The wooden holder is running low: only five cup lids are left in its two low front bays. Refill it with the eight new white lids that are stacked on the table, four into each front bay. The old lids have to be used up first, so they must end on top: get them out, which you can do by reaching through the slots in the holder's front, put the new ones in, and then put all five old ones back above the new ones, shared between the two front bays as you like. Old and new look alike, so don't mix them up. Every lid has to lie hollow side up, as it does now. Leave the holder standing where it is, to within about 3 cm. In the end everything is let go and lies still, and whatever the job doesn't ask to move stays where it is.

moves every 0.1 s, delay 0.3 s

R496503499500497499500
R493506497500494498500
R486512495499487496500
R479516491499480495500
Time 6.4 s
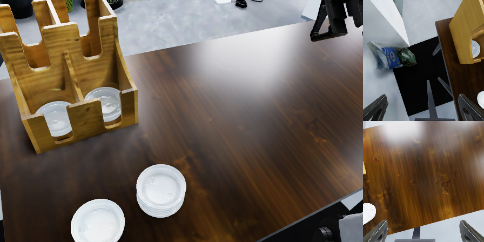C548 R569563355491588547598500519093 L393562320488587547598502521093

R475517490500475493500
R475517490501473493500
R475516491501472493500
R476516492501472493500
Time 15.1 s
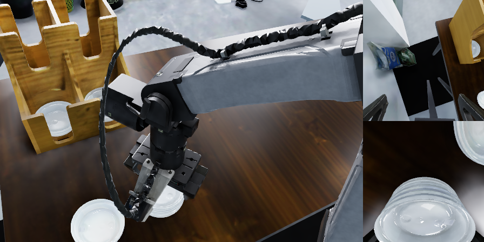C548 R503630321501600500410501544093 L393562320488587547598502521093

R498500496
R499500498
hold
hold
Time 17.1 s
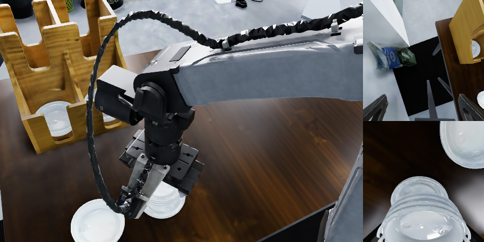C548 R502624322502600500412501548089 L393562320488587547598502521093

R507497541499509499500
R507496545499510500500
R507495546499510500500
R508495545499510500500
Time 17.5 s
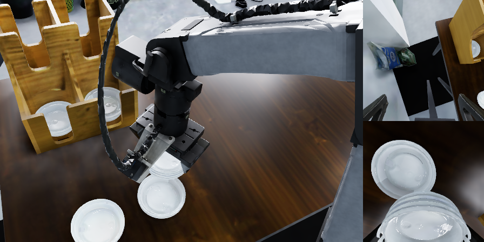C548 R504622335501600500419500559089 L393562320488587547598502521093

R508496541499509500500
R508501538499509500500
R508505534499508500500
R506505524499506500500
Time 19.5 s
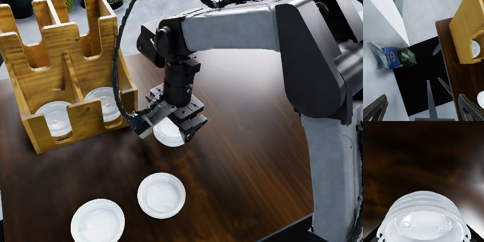C548 R508633360501600500435501576089 L393562320488587547598502521093

R503503504
R502502505
R502502505
R502501504
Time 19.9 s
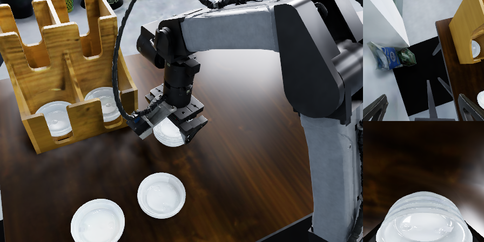C548 R508634360501600500435501576093 L393562320488587547598502521093

R501500504
R500499504
R500499504
R500499504
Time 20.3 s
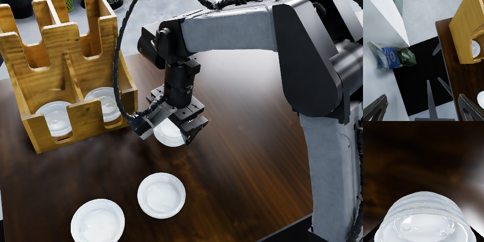C548 R508634361502600499435502576093 L393562320488587547598502521093

R500499504
R500499504
R500499503
R499499503
R498498502
R498498502
R498498501
hold
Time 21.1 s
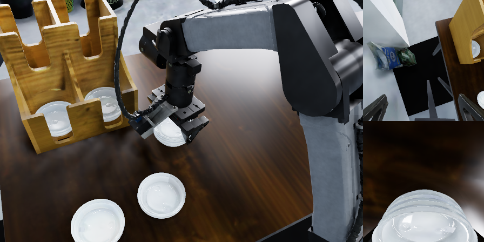C548 R509635361502600499436502577093 L393562320488587547598502521093

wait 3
R503498504
R508498507
R515498512
R520497516
R518491514
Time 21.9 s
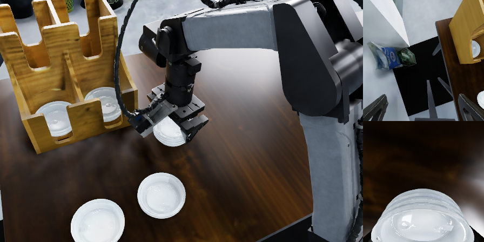C548 R509634362501600499436501577093 L393562320488587547598502521093

R515486510
R509472503501497500500
R506459499502497501500
R505447498508497505500
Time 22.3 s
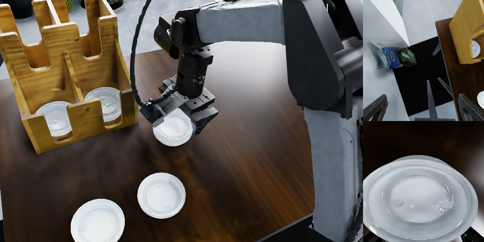C548 R514633368500600500438500578093 L393562320488587547598502521093

R504436499515498510500
R503440496517497511500
R502453492515496509500
R497477483508493504500
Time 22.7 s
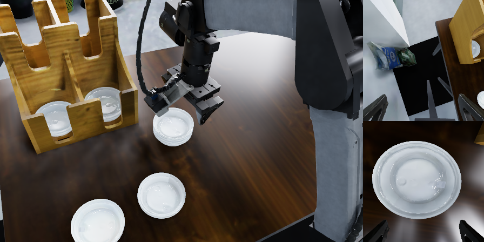C548 R516624369498600504437496577093 L393562320488587547598502521093

R494494475503490501500
R491505465499487498500
R489508458498484496500
R490505464498486497500
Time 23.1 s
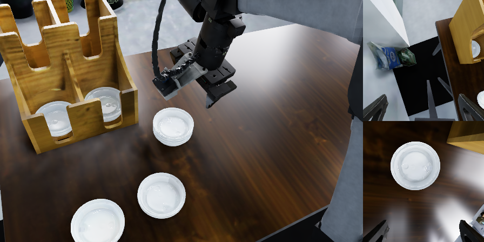C548 R517610367490598516436481574093 L393562320488587547598502521093

R491505463498486497500
R493506461497486496500
R495504467498488497500
R495504467498488496500
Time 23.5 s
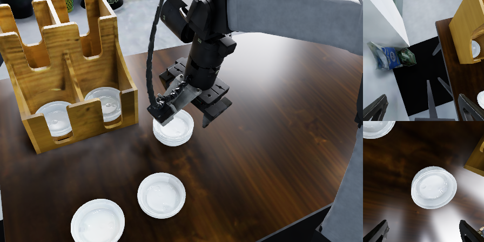C548 R513614356492599510426487566093 L393562320488587547598502521093

R496505465497488496500
R496508462496487495500
R498508462496487495500
R501504473498491497500
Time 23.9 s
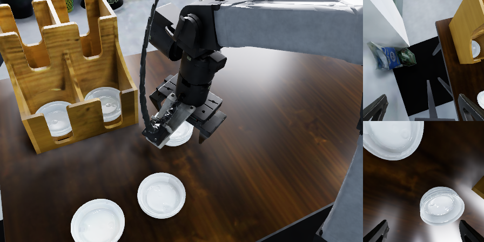C548 R511617348495600506419492559093 L393562320488587547598502521093

R502506478498493498500
R501507481499495498500
R500506483500495499500
R498507485500496500500
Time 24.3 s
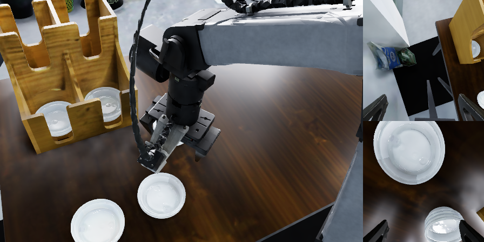C548 R509621338500600501413499549093 L393562320488587547598502521093

R498507489
R498507491
R498506492
R499507491
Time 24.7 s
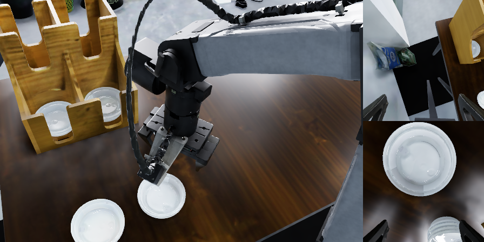C548 R509624334502600499411502545093 L393562320488587547598502521093

R499508491
R500508492
R500506493
R500506493
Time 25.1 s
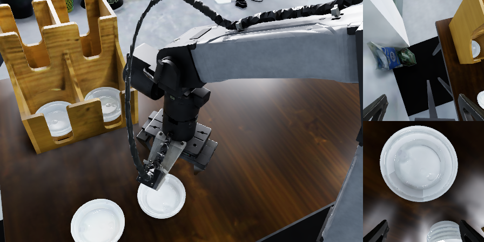C548 R508626333501600500410501544093 L393562320488587547598502521093

R500505493
R501504493
R501503493
R502503493
